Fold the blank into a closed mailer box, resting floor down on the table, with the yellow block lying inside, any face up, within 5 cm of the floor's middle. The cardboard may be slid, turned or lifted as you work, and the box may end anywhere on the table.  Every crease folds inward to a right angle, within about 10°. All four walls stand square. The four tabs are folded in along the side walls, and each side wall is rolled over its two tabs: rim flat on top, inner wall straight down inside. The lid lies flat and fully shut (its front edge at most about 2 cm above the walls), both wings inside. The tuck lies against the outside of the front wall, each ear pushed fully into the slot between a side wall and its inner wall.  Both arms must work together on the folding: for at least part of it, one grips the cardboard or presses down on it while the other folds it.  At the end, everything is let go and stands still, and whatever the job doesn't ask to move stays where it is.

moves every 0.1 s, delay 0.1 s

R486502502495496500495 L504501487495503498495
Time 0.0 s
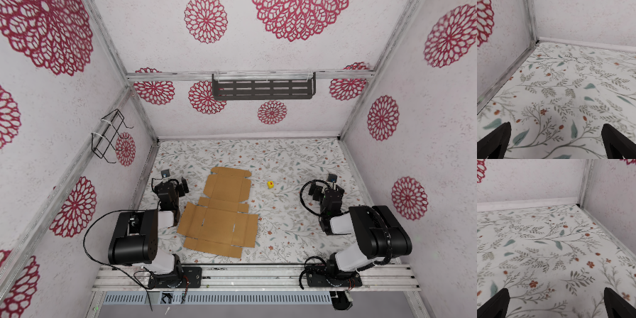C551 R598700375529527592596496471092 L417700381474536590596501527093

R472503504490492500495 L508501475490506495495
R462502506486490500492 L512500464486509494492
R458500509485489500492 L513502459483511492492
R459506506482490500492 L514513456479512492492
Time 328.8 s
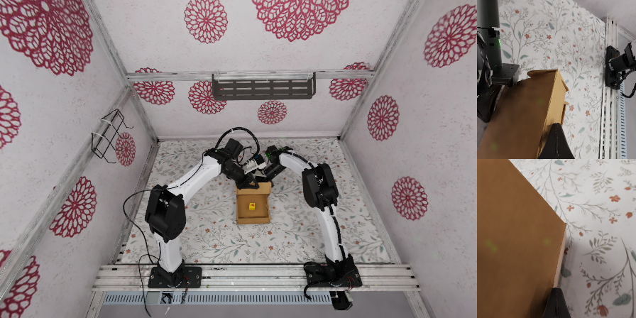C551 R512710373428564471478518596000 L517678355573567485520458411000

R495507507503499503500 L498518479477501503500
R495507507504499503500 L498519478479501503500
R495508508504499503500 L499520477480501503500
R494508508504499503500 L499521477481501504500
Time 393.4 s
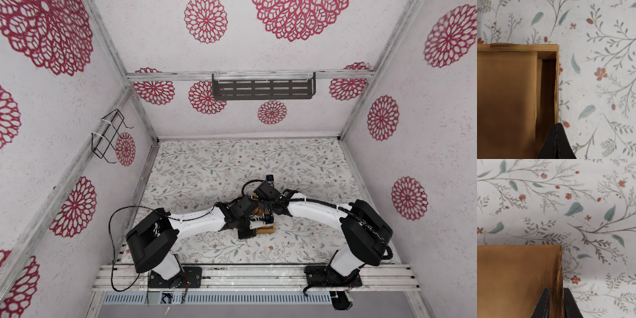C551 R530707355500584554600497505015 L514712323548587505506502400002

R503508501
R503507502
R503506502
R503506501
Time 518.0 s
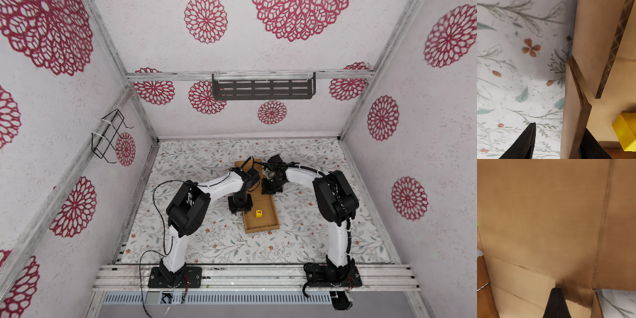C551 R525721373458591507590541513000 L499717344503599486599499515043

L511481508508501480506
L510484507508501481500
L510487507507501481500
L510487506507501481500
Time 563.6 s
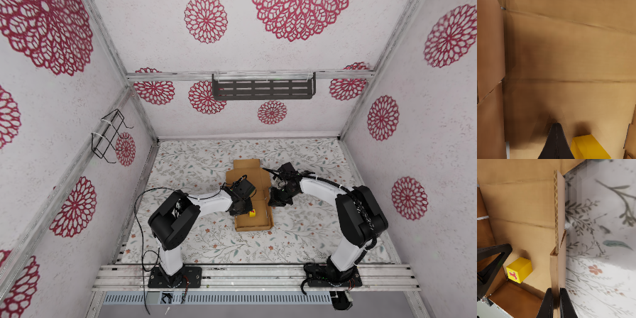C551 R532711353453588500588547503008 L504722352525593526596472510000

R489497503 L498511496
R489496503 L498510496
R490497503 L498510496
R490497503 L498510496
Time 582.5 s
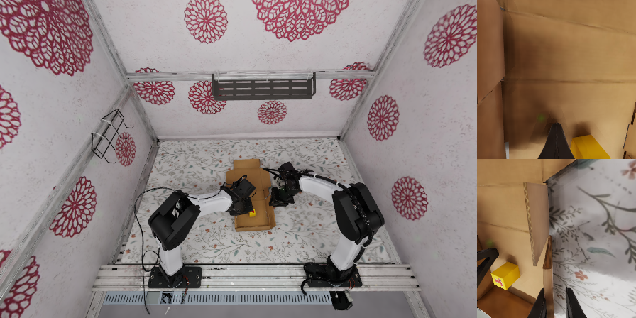C551 R535714354458591499591542505019 L504722352525593526596472510000

R509500502501499503500 L497511496
R509501502501499503500 L497511496
R508502502501499503500 L497511496
R507503501 L497511496497500502500
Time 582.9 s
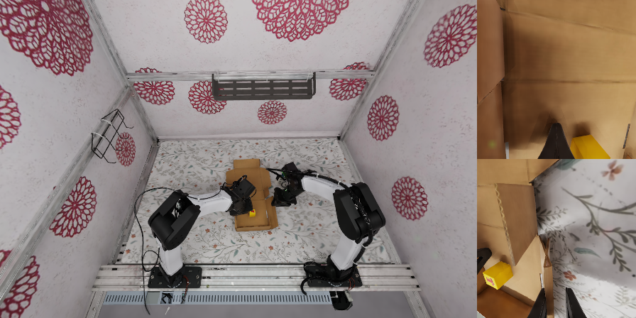C551 R538716354457590499590543505019 L505722352525593526595472510000

R506502501 L496511495497500502500
R506503501 L496511495497500502500
R506504501 L496511495497500502500
R505504500 L496511495497500502500
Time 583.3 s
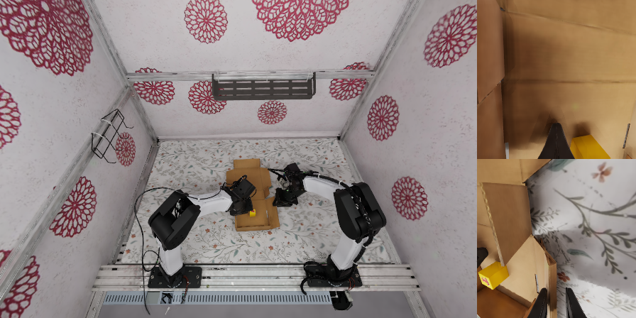C551 R539717355456590500590544506019 L505722352525593526595471509000

R505505500 L496511495497500502500
R504505500 L496511495497500502500
R504504501 L496511495497500502500
R503502500 L496511494497500502500
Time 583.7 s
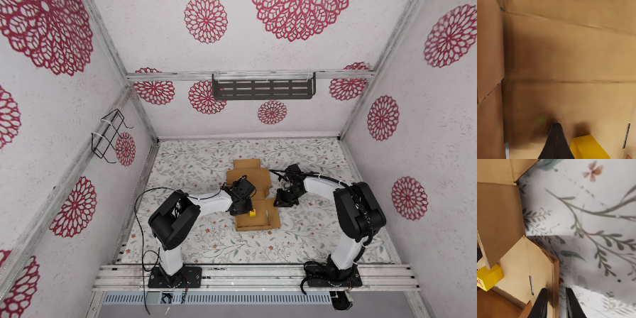C551 R540718355456590500590544506019 L505722352525593526595471509000

L496510494497500502500
L496511495497500502500
L496511495497500502500
L496511495497500502500
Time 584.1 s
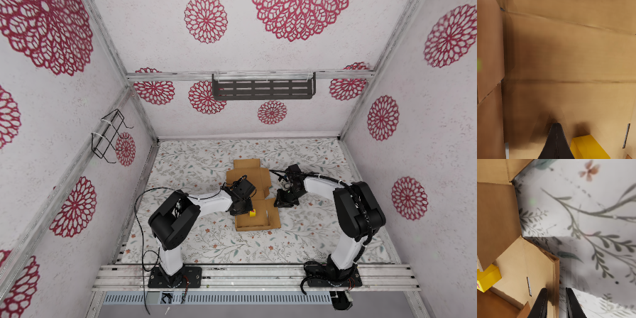C551 R541719355456590500590544506019 L505722352525593526595471509000

L496510495497500502500
L496511495497500502500
L496511495497500502500
L496511494497500502500
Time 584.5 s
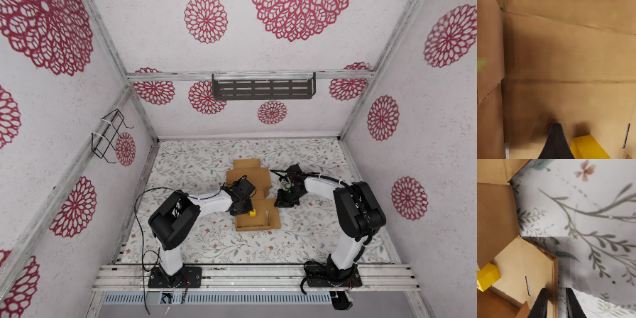C551 R541719355456590500590544506019 L505722352525593526595471509000

L496511495497500502500
L496511494497500502500
L496511495497500502500
L496511495497500502500
L496511495497500502500
R497499500500500500514 L496511494497500502500
R496498500500500500514 L496510495497500502500
R494497500500500500508 L496511495497500502500
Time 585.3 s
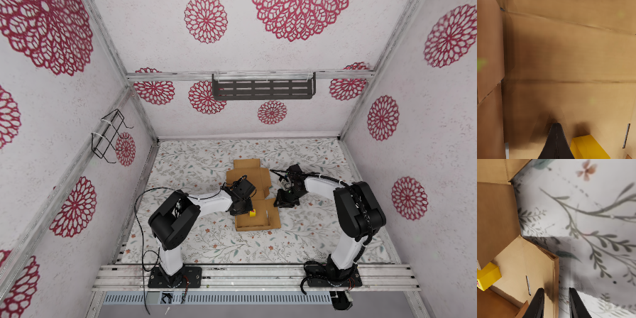C551 R541719355455589500589545506029 L505722352525593526595471509000

R493497500 L496511495497500502500
R488497500 L496511494497500502500
R483497500 L496511495497500502500
R482493501 L496511495497500502500
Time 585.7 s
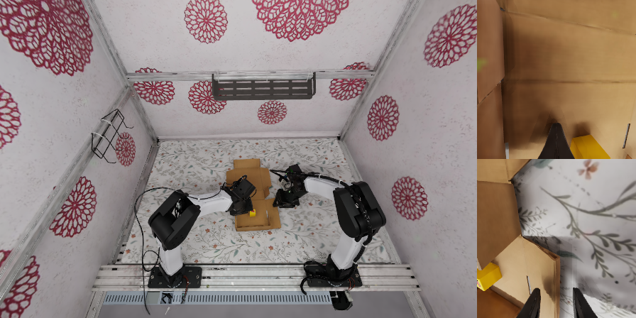C551 R540719354455589499589545505033 L505722352525593526595471509000

R485490503 L496511495497500502500
R488486506 L496511494497500502500
R489484506 L496510495497500502500
R488484504 L496511495497500502500
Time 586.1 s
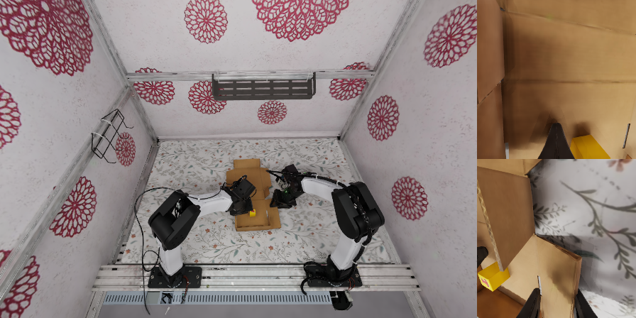C551 R537718353455589498589545505033 L505722352525593526595471509000

R486482504 L496511494497500502500
R484482504 L496511494497500502500
R482480504 L496511495497500502500
R482481503503500501500 L496511495497500502500
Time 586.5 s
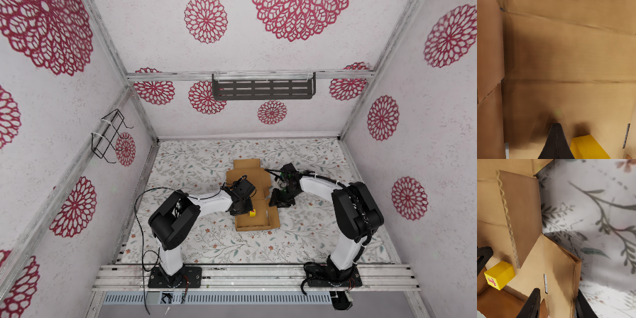C551 R535716353457590498590543504033 L505722352525593526595471509000

R482481503 L496511494497500502500
R485483503 L496510495497500502500
R488485504 L496511494497500502500
R496486505 L496511495497500502500
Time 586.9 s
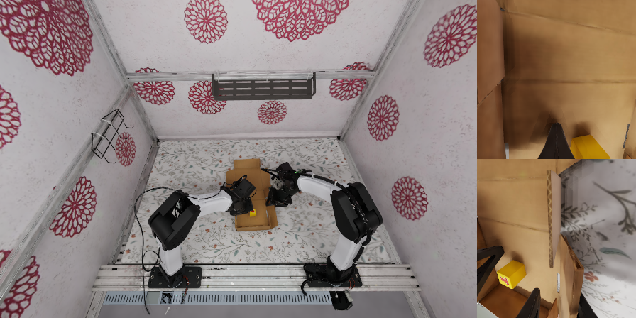C551 R532714353456590497590544505033 L505722352525593526595471509000

R502487505503501499500 L496511494497500502500
R507487505503501498500 L496511495497500502500
R509486505503500497500 L496510495497500502500
R510482507504500497494 L496511494497500502500
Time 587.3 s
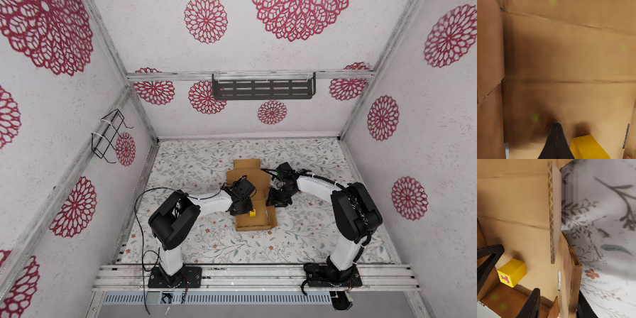C551 R532714352457590496590543505033 L505722352525593526595471509000

R509479508505500496494 L496510495497500502500
R507476507505500496491 L496510495497500502500
R507476506505500495494 L496511494497500502500
R505483505504500496500 L496511495497500502500
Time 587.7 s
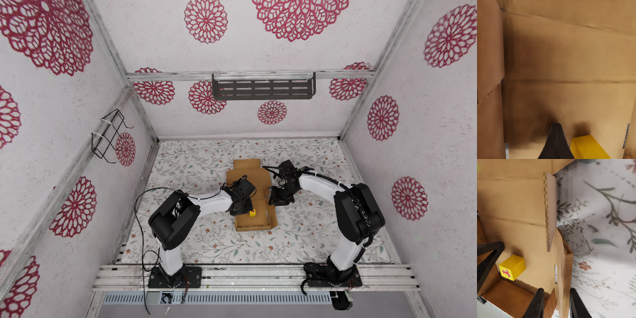C551 R534711353459591497591541505024 L505722352525593526595471509000

R502490505503500497500 L496511495497500502500
R502494504503500497500 L496511495497500502500
R500496505503500498500 L496511494497500502500
R498499505503500498500 L496510495497500502500
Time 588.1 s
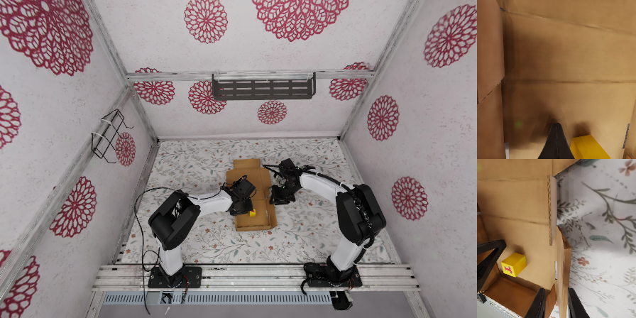C551 R535709353460592497592540505023 L505722352525593526595471509000

R498499505503500498500 L496511495497500502500
R498499505503500498500 L496511495497500502500
R499499505503501498500 L496511495497500502500
R500499505503501498500 L496510495497500502500
R500499505503501498500 L496510495497500502500
R500499504503501498500 L496511494497500502500
R500499504502501498500 L496511494497500502500
R500499503502501498500 L496511495497500502500
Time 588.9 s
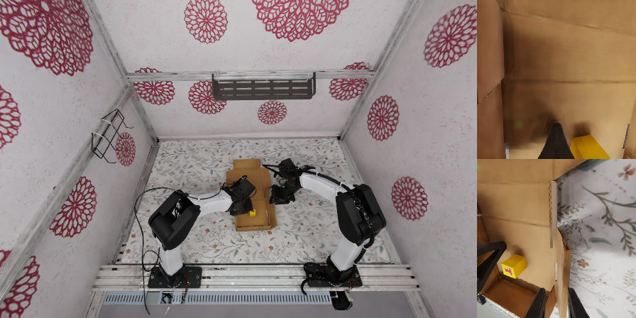C551 R535709354460592498592540506023 L505722352525593526595471509000

R500499503502501498500 L496511495497500502500
R500499503502500498500 L496510495497500502500
R500499503502501498500 L496510495497500502500
R500499503502501498500 L496511494497500502500
R500499503502500498500 L496511494497500502500
R500499503502501498500 L496511495497500502500
R500499503502501498500 L496511495497500502500
R500499503502500498500 L496510495497500502500
R502499503502501500500 L496511494497500502500
R504499503502500503500 L496511495497500502500
R506499503501500505500 L496510495497500502500
R507497503501500507500 L496511494497500502500
R502496504502500507500 L496511494497500502500
R497497502503499505500 L496510495497500502500
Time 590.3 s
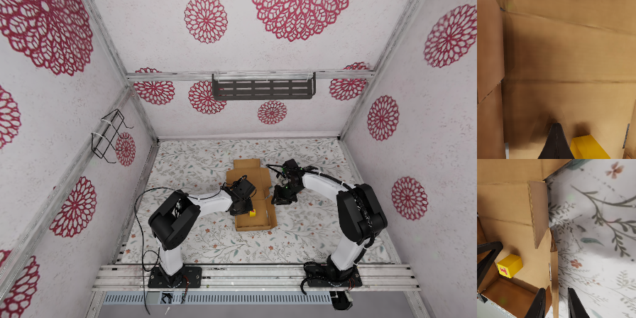C551 R537711354457590497590543503023 L505722352525593526595471509000

R494497502503498504500 L496511495497500502500
R494498503504499504500 L496511494497500502500
R494498503503499503500 L496511494497500502500
R495499502503499502500 L496511495497500502500
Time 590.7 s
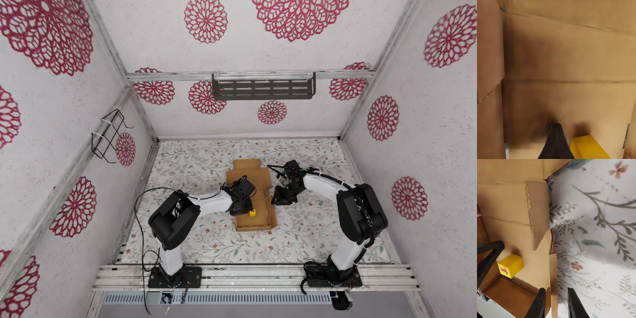C551 R537712354454589497589546504023 L505722352525593526595471509000

R495497503503499501500 L496511495497500502500
R495498503 L496511495497500502500
R496498502 L496510495497500502500
R497498501 L496510494497500502500
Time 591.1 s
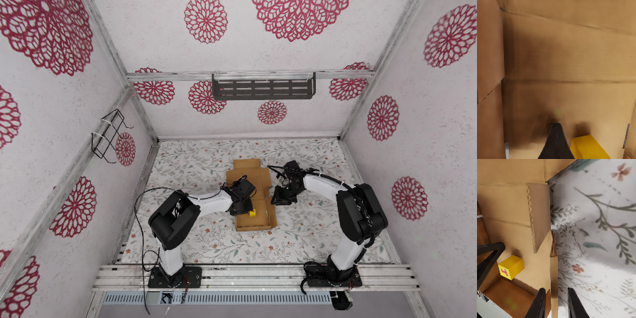C551 R536712354453588498588547505023 L505722352525593526595471509000

R497498501 L496510495497500502500
R497498501 L496510495497500502500
R497498501 L496511494497500502500
R497498501 L496511495497500502500
R497498501 L496511495497500502500
R497498501 L496511494497500502500
R498498501 L496511494497500502500
R498499501 L496511495497500502500
R498499501 L496511494497500502500
L496511495497500502500
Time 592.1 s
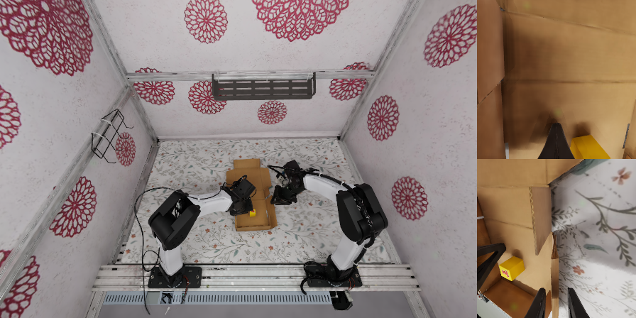C551 R536712355453588499588547505023 L505722352525593526595471509000

L496511495497500502500
L496511495497500502500
L496510495497500502500
L496510495497500502500
L496510495497500502500
L496511494497500502500
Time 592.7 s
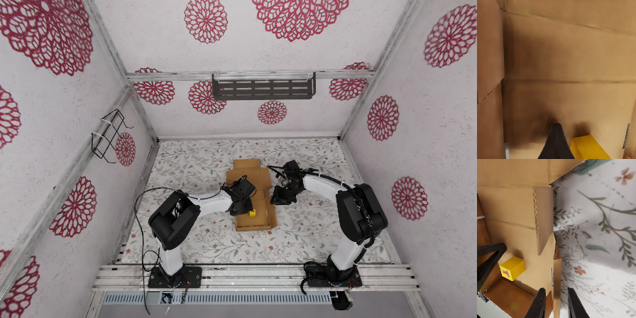C551 R536712355453588499588547506023 L505722352525593526595471509000

L496510495497500502500
R501499500500501500494 L496510495497500502500
R501499500500501500494 L496511494497500502500
R500499500500501500489 L496511494497500502500
R501499500500501500492 L496511495497500502500
L496511495497500502500
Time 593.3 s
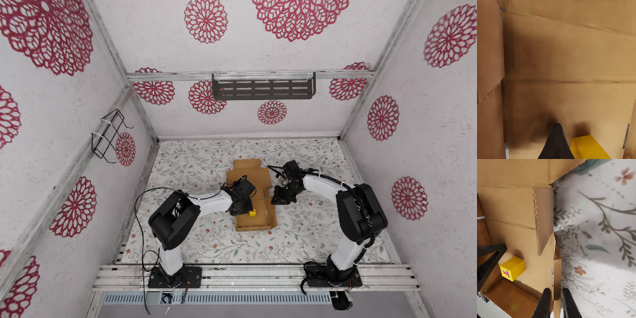C551 R536712355453588499588547505011 L505722352525593526595471509000

L496511494497500502500
L496511495497500502500
L496511495497500502500
L496511495497500502500
L496510495497500502500
L496511494497500502500
L496511495497500502500
L496511494497500502500
L496511494497500502500
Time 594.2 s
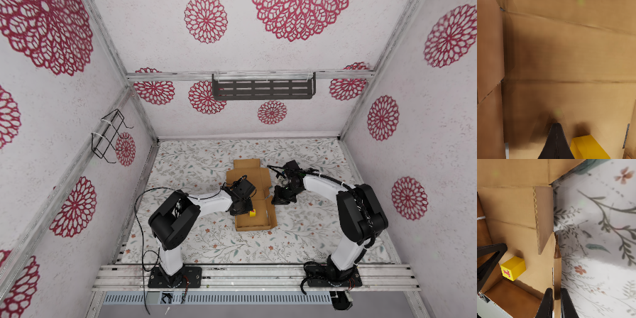C551 R536711355453588499588547505009 L505722352525593526595471509000

L496511495497500502500
L496511495497500502500
L496511494497500502500
L496511494497500502500
L496511494497500502500
L496511495497500502500
L496510495497500502500
L496511494497500502500
L496511494497500502500
L496511494497500502500
L496510495497500502500
L496511494497500502500
L496511494497500502500
L496511494497500502500
L496511494497500502500
L496511495497500502500
R500500500500500500495 L496511495497500502500
R500500500500500500495 L496511494497500502500
R499500500500499500495 L496510494497500502500
L496511494497500502500
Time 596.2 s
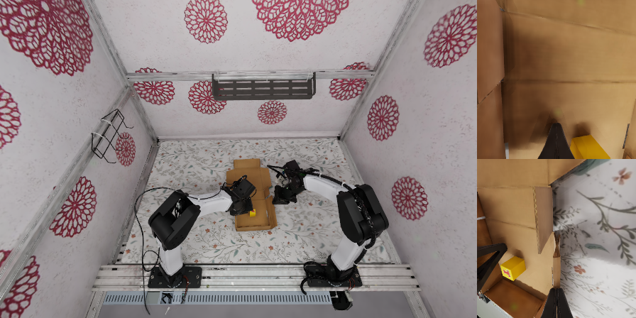C551 R536711355453588500588547505002 L505722352525593526595471509000

L496510494497500502500
L496511494497500502500
L496511494497500502500
R499501500500500500507 L496511494497500502500
L496511494497500502500
L496511494497500502500
L495511494497500502500
L496511495497500502500
L496511494497500502500
L496511494497500502500
L496511494497500502500
L496510494497500502500
L496511494497500502500
L496511494497500502500
L496511494497500502500
L495511494497500502500
R500499501500500502528 L496511494497500502500
R501498500500500503528 L496511494497500502500
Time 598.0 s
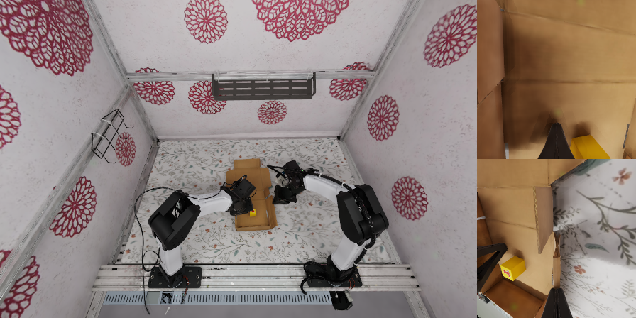C551 R536711355453588500588547505007 L505722352525593526595471509000

R501497500499499503517 L496511494497500502500
R502496498498499504500 L496510495497500502500
R501498498498499506500 L496511494497500502500
R501500498498499509500 L496511494497500502500
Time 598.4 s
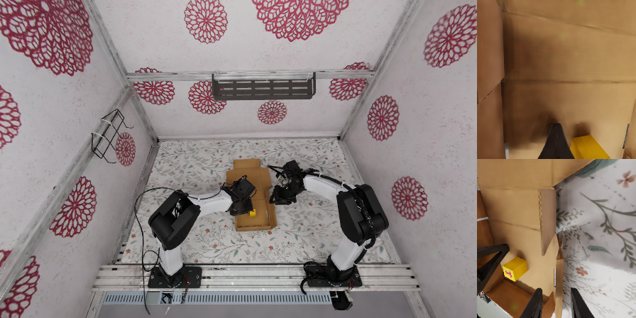C551 R535711355451587500587549506029 L505722352525593526595471509000

R502502498498500511500 L496511494497500502500
R502503499498500512500 L496510494497500502500
R500503500499499511500 L496511494497500502500
R497503501500498509500 L496511494497500502500
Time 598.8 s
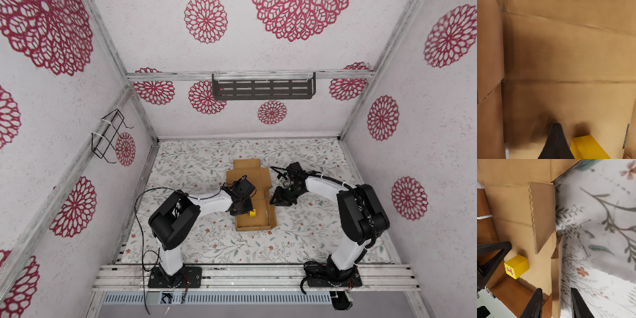C551 R536712354444583499583556504029 L505722352525593526595471509000

R496504501500498508500 L496511494497500502500
R497506500499499507500 L496510494497500502500
R498507499498499507500 L495511494497500502500
R498507500498500507500 L496511495497500502500
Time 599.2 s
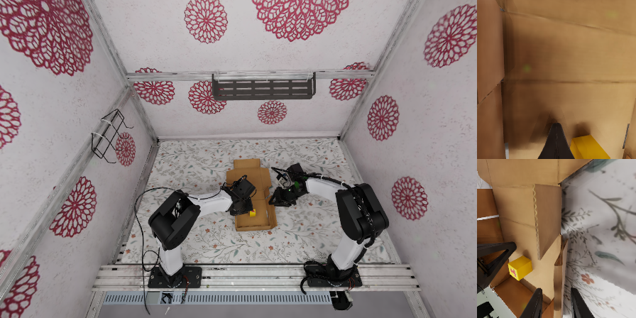C551 R534713354440580499579560505029 L505722352525593526595471509000

R501506500498500506500 L496511494497500502500
R503505501499500505500 L496510494497500502500
R505504501499500505500 L496510494497500502500
R505505500499500504500 L496511494497500502500
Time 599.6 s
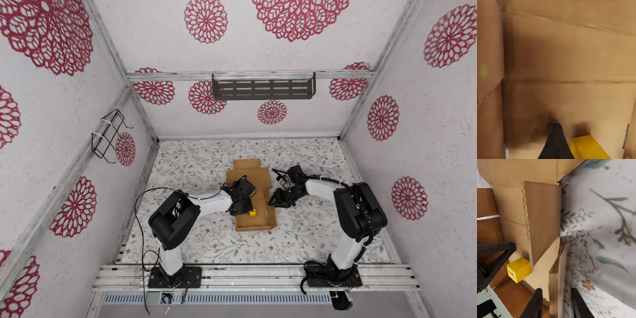C551 R534715354437577499577563505029 L505722352525593526595471509000

R505505500498499505500 L496511494497500502500
R505504499498499505500 L496511494497500502500
R506503499498499505500 L496511494497500502500
R506503499498499505500 L496511494497500502500
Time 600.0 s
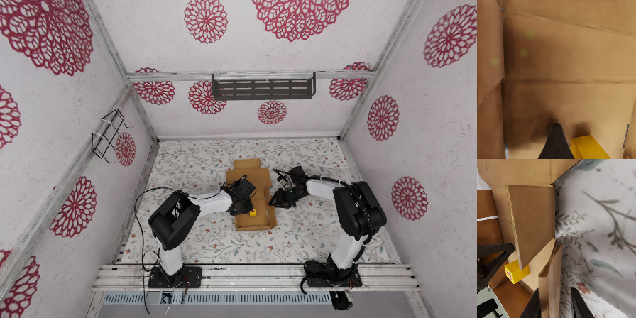C551 R535716355435576499576565505029 L505722352525593526595471509000

R504502499498499505500 L495511494497500502500
R503502498498499504500 L495511495497500502500
R503502498499499503500 L496511494497500502500
R503502498 L496511494497500502500
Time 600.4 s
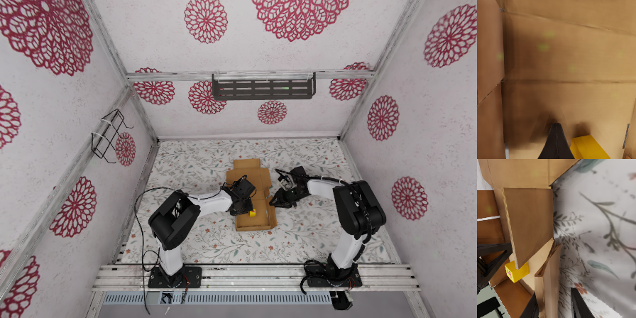C551 R535716355433574499574567505029 L505722352525593526595471509000

R503501498 L496511494497500502500
R504501498 L496511494497500502500
R504501498 L496510494497500502500
R504501498 L496511494497500502500
R504501498 L496511494497500502500
R504501498 L496511494497500502500
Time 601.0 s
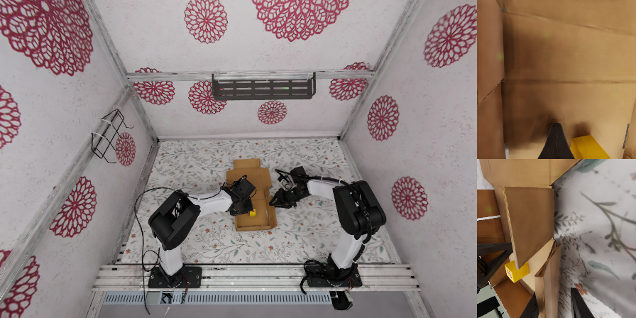C551 R535717355432574499574568506029 L505722352525593526595471509000

R503502498 L496511494497500502500
R502502497 L496511494497500502500
R501502497 L495511494497500502500
R501502497 L496511494497500502500
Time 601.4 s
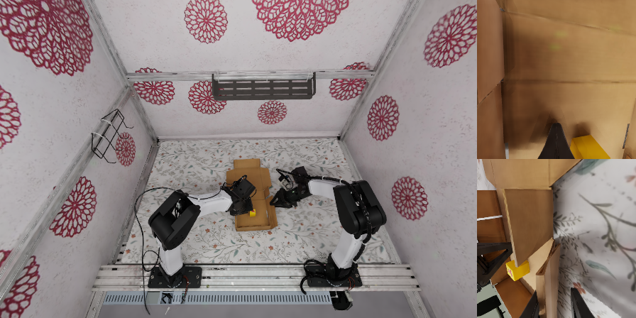C551 R536716355431573499572569506029 L505722352525593526595471509000

R501502497 L496511494497500502500
R502502497498500502500 L496511494497500502500
R503503497497500504500 L496510495497500502500
R504502498497500506500 L496511494497500502500
R503501499498500508500 L496510494497500502500
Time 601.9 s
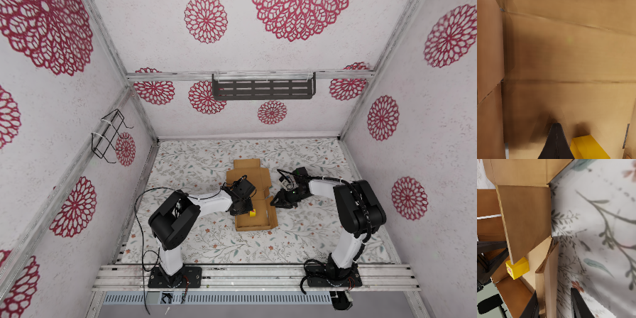C551 R536717355430571498571570504029 L505722352525593526595471509000

R502499499499500509500 L496510494497500502500
R501498500500500510500 L496511494497500502500
R500498501500499511500 L496510494497500502500
R500498501500499511500 L496511494497500502500
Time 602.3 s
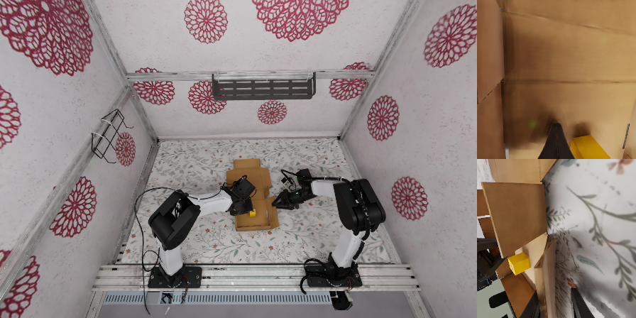C551 R538717354424565497565576502029 L505722352525593526595471509000

R500497501501499511500 L496510494497500502500
R500496501501499511500 L496511494497500502500
R500496501501499512500 L495511494497500502500
R500496502501499512500 L495511494497500502500
